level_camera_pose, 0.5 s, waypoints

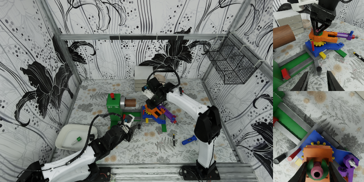R 95 734 494, -22 94 24, 77 2 64, 41. L -20 716 346, 59 36 72, 78 0 -63, 31. Camera 884, 0 77 64, 100 0 0
R524684373478594524577502564041 L495679336559536572578500437031

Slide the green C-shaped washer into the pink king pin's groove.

R526679371479595522577502564040 L495679336559536572578500437030
